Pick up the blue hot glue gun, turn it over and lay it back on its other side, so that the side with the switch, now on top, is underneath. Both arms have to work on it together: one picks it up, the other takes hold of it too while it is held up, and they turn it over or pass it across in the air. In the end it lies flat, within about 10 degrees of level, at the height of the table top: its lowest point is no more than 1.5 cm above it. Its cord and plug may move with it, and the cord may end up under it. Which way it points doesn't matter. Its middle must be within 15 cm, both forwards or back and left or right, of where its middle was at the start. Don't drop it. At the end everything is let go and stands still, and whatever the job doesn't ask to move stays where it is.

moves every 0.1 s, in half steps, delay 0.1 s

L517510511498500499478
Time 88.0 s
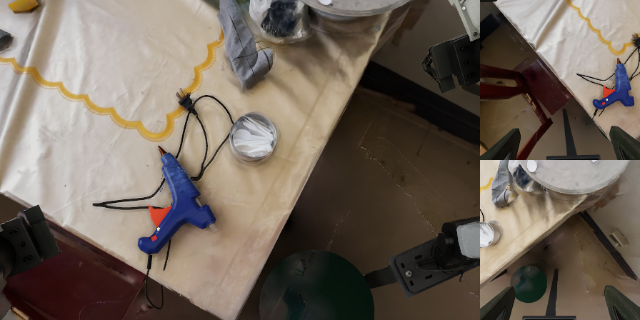C573 R583696353484589543592497539093 L426691274486589544593497537092

L530520523495500497478
L547532535492498498489
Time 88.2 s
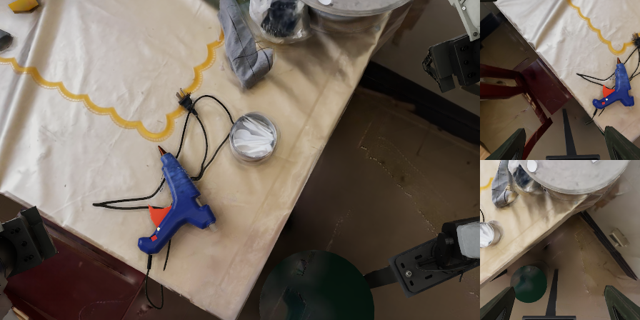C573 R583696353484589543592497539093 L428692274486589543593496536076

L552538542490494497500
L551544544489492496500
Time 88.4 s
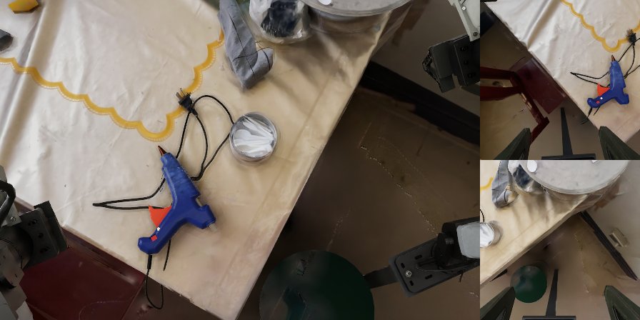C573 R583696353484589543592497539093 L433694277489590542594496534071

L547548544489488496500
L549548543488488498500
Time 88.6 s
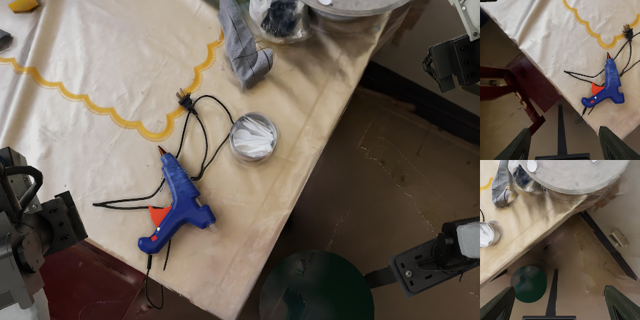C573 R583696353484589543592497539093 L438697281490592539594496534071

L549548540488488498500
L548550542488488498500
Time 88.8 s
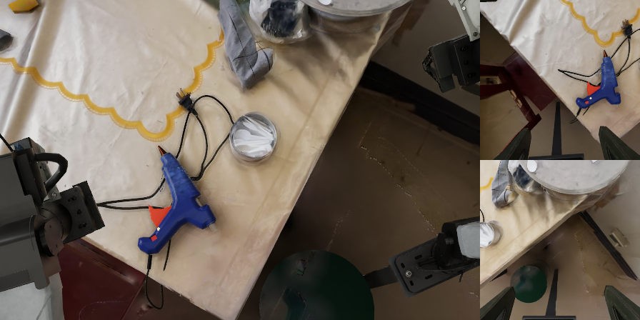C573 R583696353484589543592497539093 L443701285491593535594496534071

L548552542488490498500
L548552542489490499500
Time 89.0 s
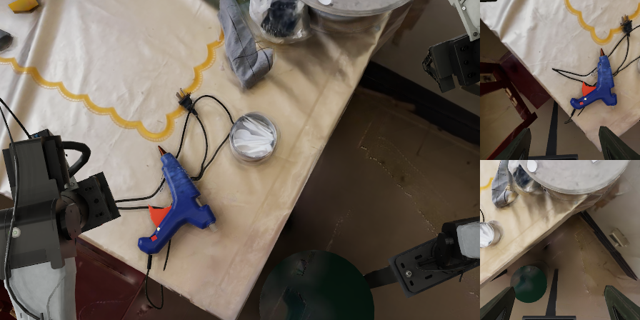C573 R583696353484589543592497539093 L447705288492594532593496536071

L549554540488490498500
L549556540488490498500
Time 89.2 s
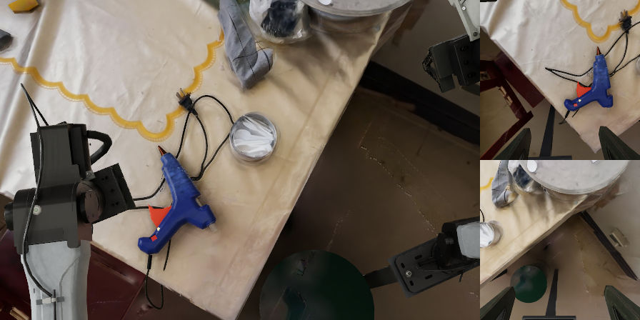C573 R583696353484589543592497539093 L452709292493596528593496537071

L549558540488492498500
L549560540489492496500
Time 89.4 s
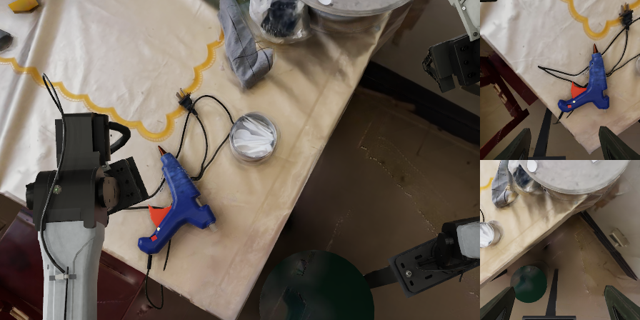C573 R583696353484589543592497539093 L456713295494597524593497538071

L547560539489492496500
L548560538489494496500
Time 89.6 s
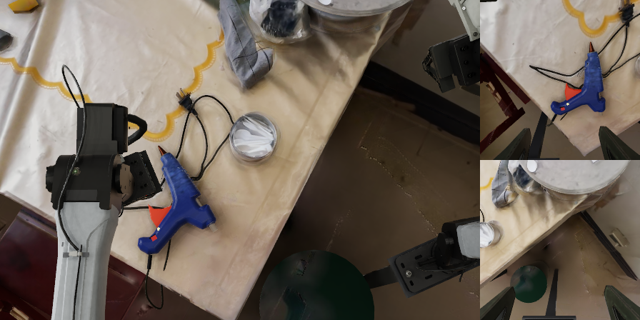C573 R583696353484589543592497539093 L460718298494598520592497539071

L548562538487494495500
L548564538487496495500
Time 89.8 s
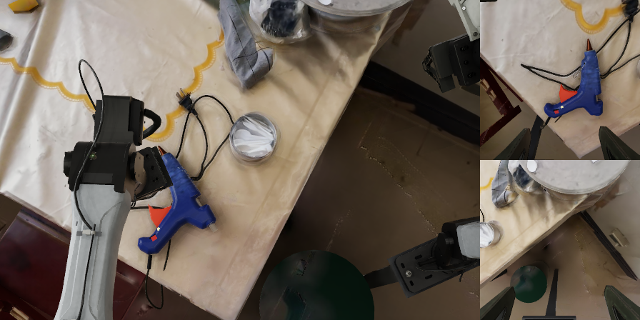C573 R583696353484589543592497539093 L463723301495599515592498540071

L549560540489496494500
L548558542491496491500
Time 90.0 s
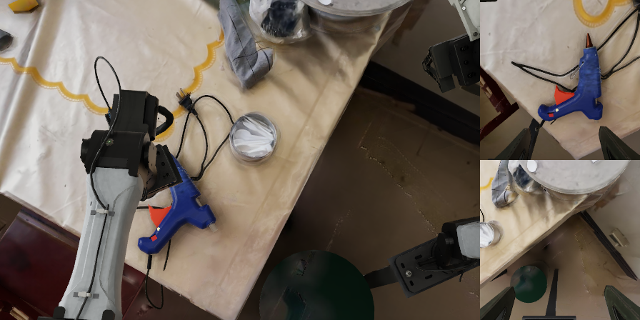C573 R583696353484589543592497539093 L466729303495599509591501541071

L545552538491496491500
L541548534494496490500
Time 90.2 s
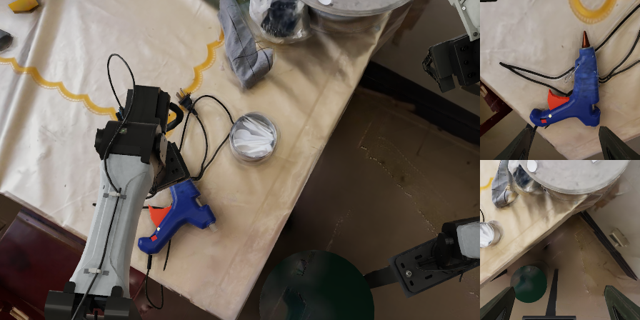C573 R583696353484589543592497539093 L469735305496600505591502542071

L538540530496496491500
L531532526498498492500
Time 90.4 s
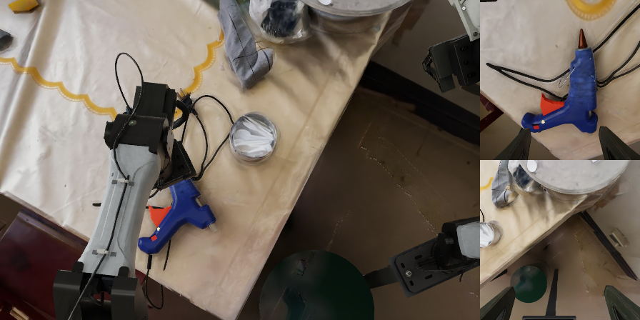C573 R583696353484589543592497539093 L471739307497600501590502543071

L528526524499498493500
L524520522501500494500
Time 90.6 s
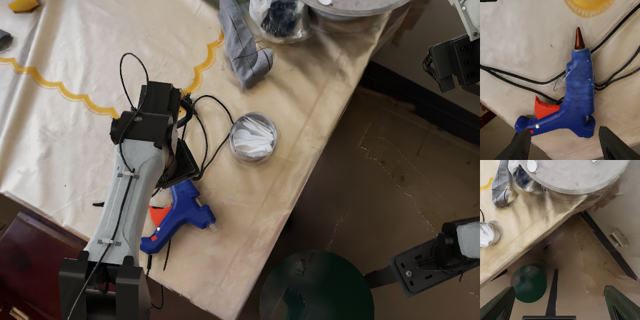C573 R583696353484589543592497539093 L472742308498600499590502543071

L523516520
L522514519
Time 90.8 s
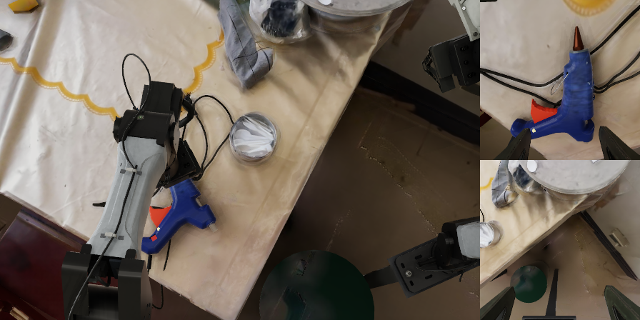C573 R583696353484589543592497539093 L473744309499600499590502544071

L520514518
L520518513500500496500
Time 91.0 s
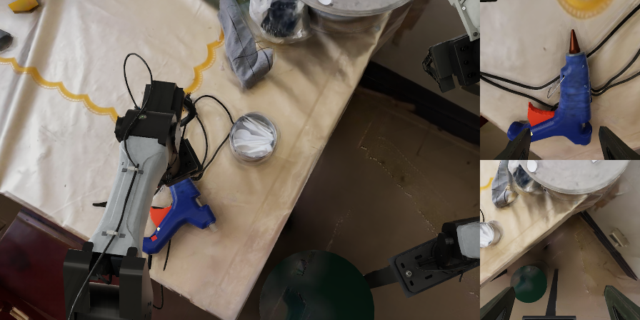C573 R583696353484589543592497539093 L474745310499600500590501544071

L519522511
L519518511
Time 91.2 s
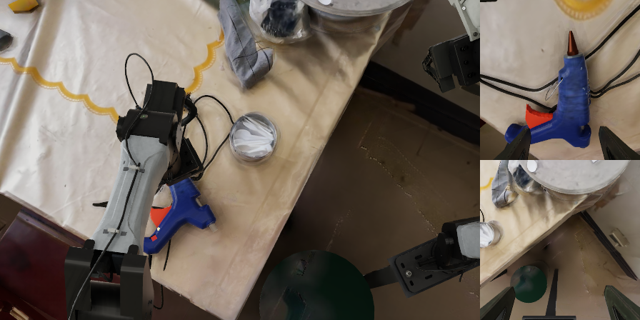C573 R583696353484589543592497539093 L474746310499600500590501544070

L518510510
L515506506
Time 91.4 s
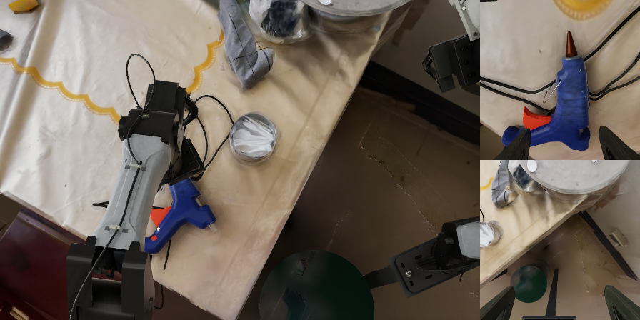C573 R583696353484589543592497539093 L474747310500600499590501544070

L514506508
L515506506
L514506508
L514506508
L515506506
L515506506
L515506506
L515506506
L514506508
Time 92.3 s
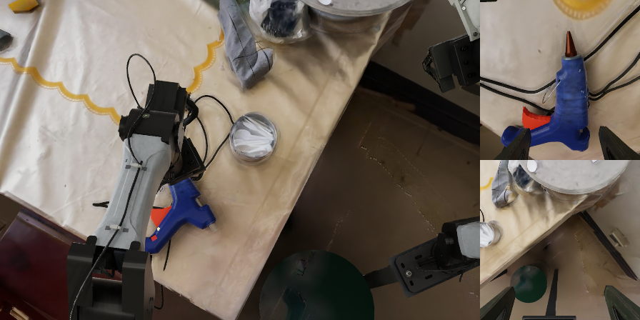C573 R583696353484589543592497539093 L475747311500600499590500544070

L511504504
L506502506
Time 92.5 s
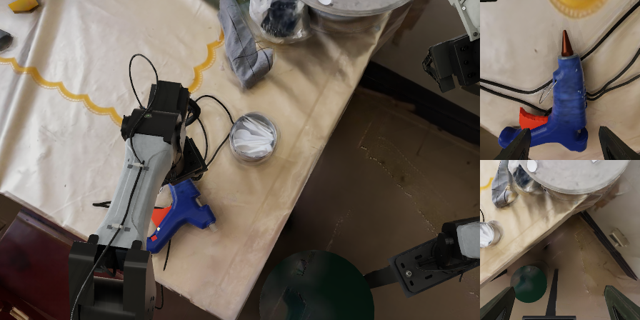C573 R583696353484589543592497539093 L476747311500600499590500544070

L503498506
L503498506
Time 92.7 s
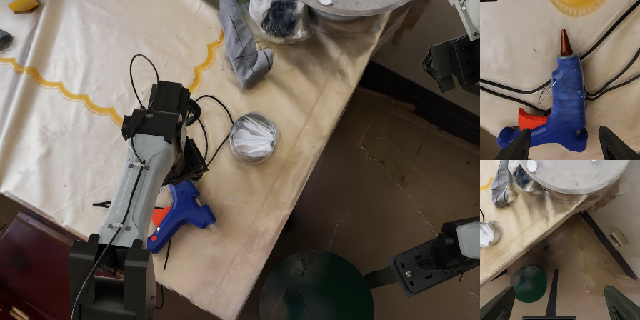C573 R583696353484589543592497539093 L476748310501600499590500544070

L503498506
L503498506
L503498506
L503498506
L503498506
L503498504
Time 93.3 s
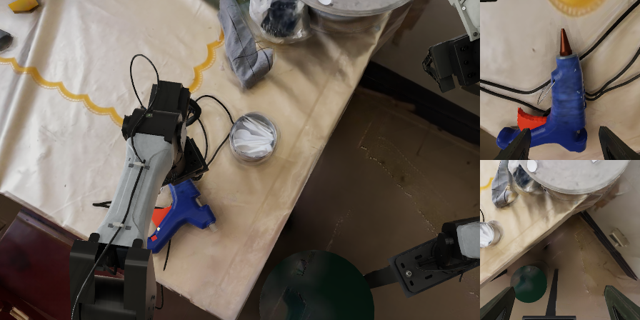C573 R583696353484589543592497539093 L476748311501600499590500544070

L503498504
hold
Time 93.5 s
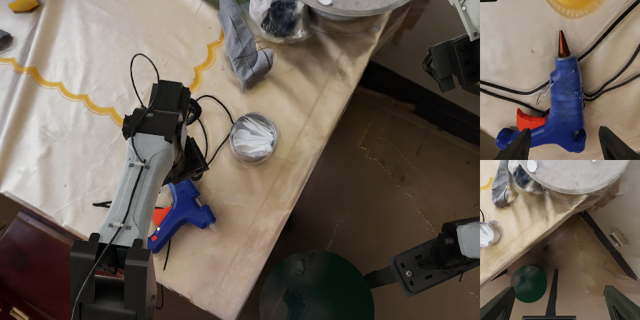C573 R583696353484589543592497539093 L476748311501600499590499544070

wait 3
L505516491
L511534483
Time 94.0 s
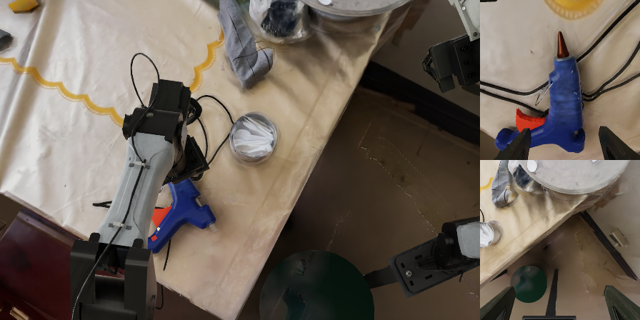C573 R583696353484589543592497539093 L476748312501600500590499544070

L509550475
L501552469490500501500
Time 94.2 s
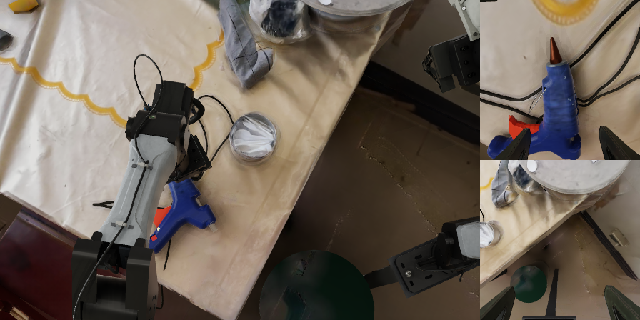C573 R583696353484589543592497539093 L478750312502600503590498543070

L496544477493500501500
L495542479493500501500
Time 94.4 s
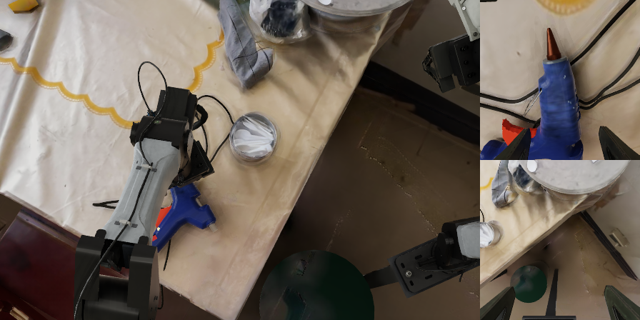C573 R583696353484589543592497539093 L478753312502600502590498543070

L495536477492500502500
L495532477492500502500
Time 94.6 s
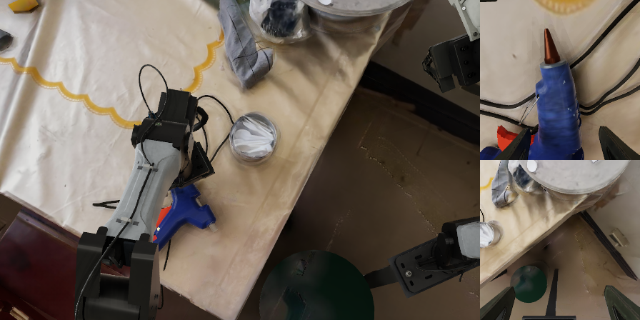C573 R583696353484589543592497539093 L478756312502600502590497543070

L495530479493500501500
L495530479493500501500
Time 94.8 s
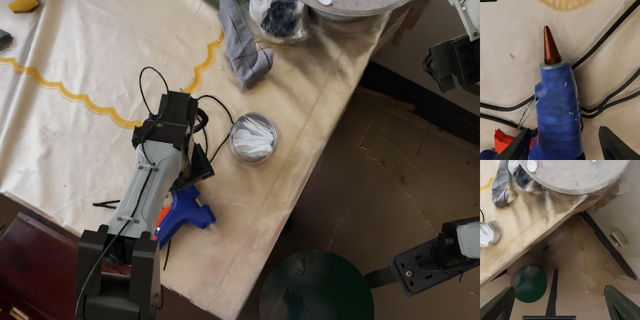C573 R583696353484589543592497539093 L478757311502600502590497543070

L494532478492500502500
L494534478492500502500
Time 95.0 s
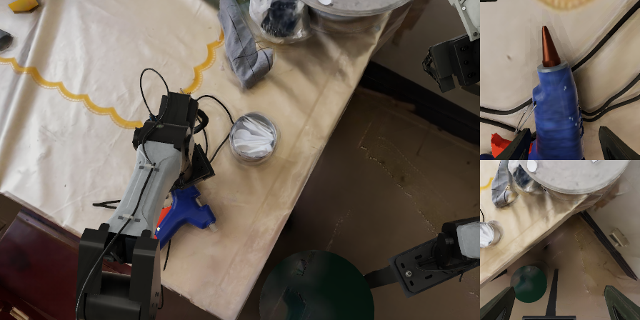C573 R583696353484589543592497539093 L478758311502600502590497543070

L494528478492500502500
L494522478492500502500
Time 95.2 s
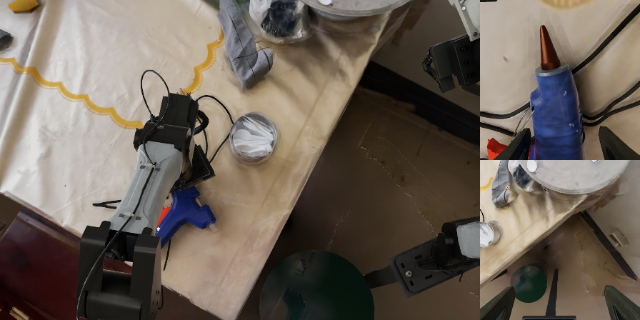C573 R583696353484589543592497539093 L478760311502600502590498543070

L494516478495500502500
L495514479
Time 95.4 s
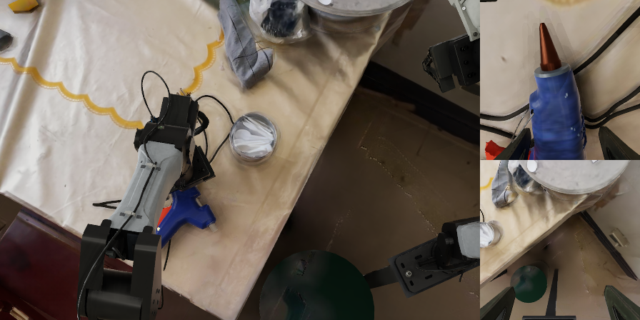C573 R583696353484589543592497539093 L478760311502600502590498543070

L494514478495500502500
L494510481495500502500
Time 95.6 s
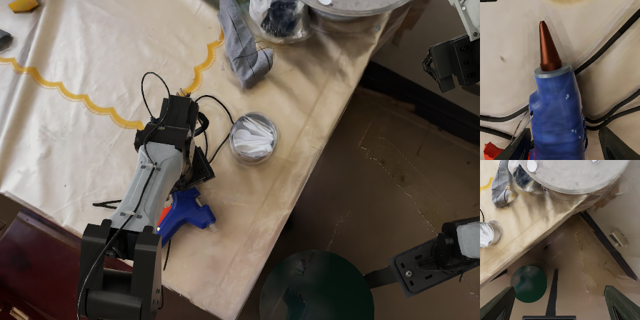C573 R583696353484589543592497539093 L478761311502600502590498543070

L494510481495500502500
L494510481495500502500
L494510481
L494510481495500502500
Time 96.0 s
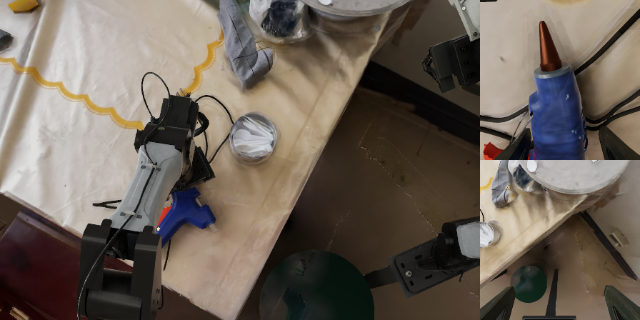C573 R583696353484589543592497539093 L478761311502600501590498543070

L494506485
L496502491
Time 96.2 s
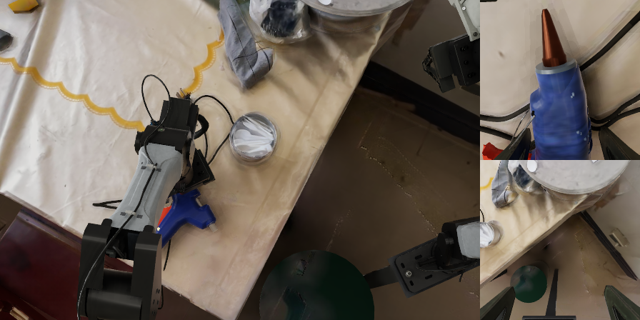C573 R583696353484589543592497539093 L478762310502600500590499543070

L496500495
L497498496
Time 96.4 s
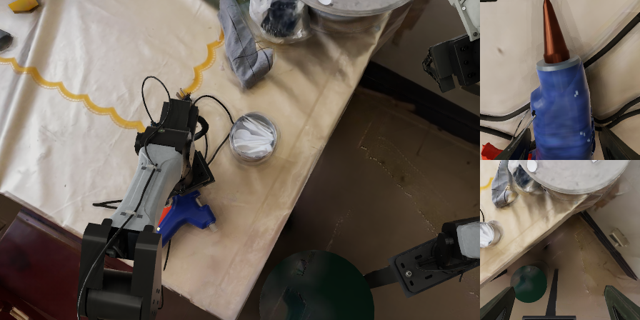C573 R583696353484589543592497539093 L478762309502600499590499543070

L496498498
L496498498
L496498498
L496498498
L496498498
L498496499
L497496501
L497496501
L498496499
L498496499
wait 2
L498496499500500500460
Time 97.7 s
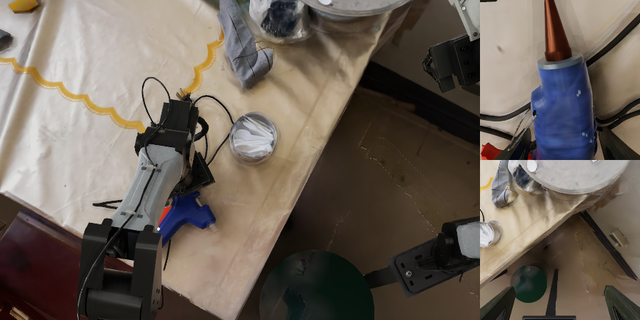C573 R583696353484589543592497539093 L478762309502600499590499543070

L499496502500500500460
L499496502502500501460
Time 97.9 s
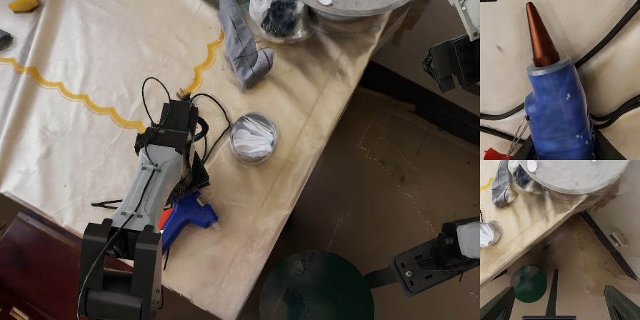C573 R583696353484589543592497539093 L478763309502600498590499543050

L499496502502500501460
L499496502500500500460
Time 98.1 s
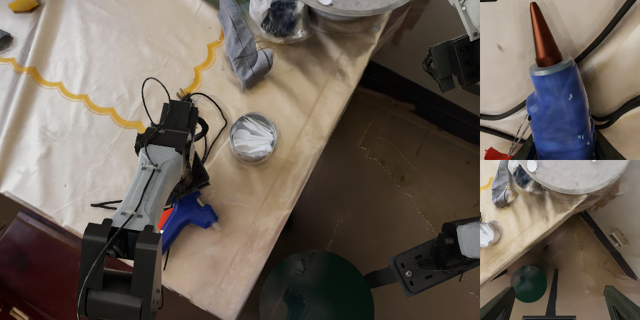C573 R583696353484589543592497539093 L478763309502600498590499543050

L499496502
R483508493503494504494 L501472503
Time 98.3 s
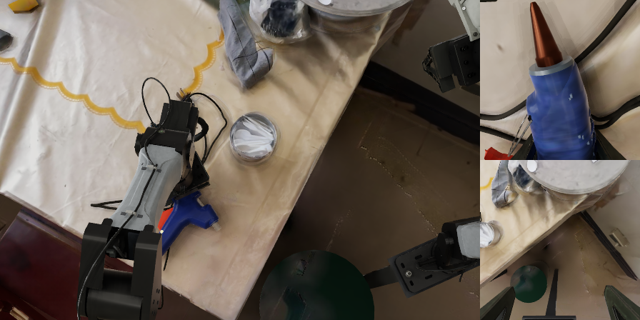C573 R583696353484589543592497539093 L478763309502600498590499543050

R468518487505488507494 L501450503
R444526477510480515500 L505428507511502492490
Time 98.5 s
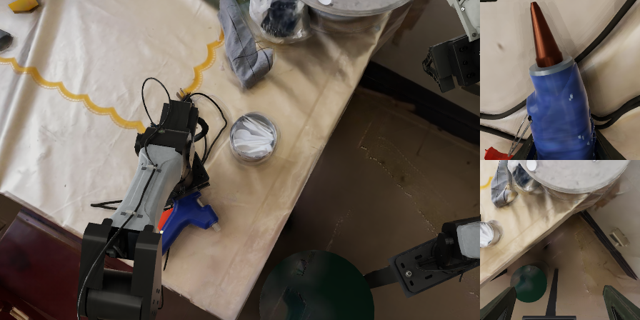C573 R582698354484589542592498540089 L478762308501600496590500543050

R426524464514472521500 L511410522523506483490
R432518463511474522500 L513406526528508481490
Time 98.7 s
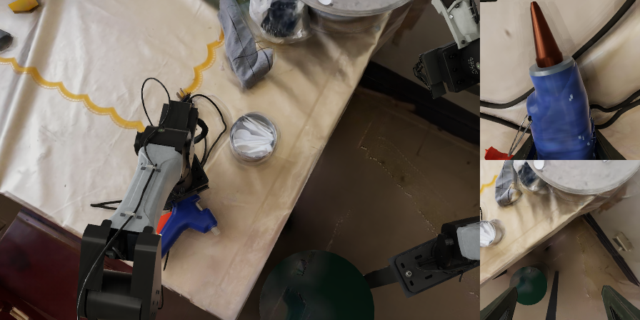C573 R578701353480588544589498545088 L478760307502600496590500543050

R429520463510472524500 L515406518529512477490
R422524464512470525500 L513418509529512472490
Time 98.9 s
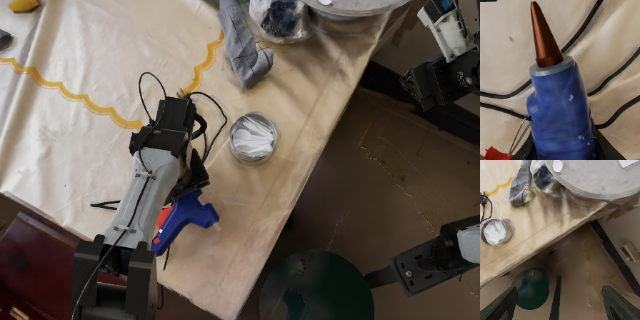C573 R572703350473585545586501551088 L479753308506600503591493541050

R431522464508474523500 L510434508523512474490
R431520460508472523500 L514428508527514471490
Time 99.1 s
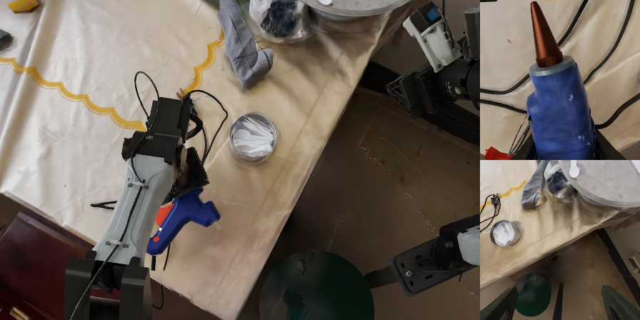C573 R566706348465582546582503557088 L480749308512599508591486538050

R425522462511470526500 L520424509529516468490
R438518464506474522500 L519430506527514471490
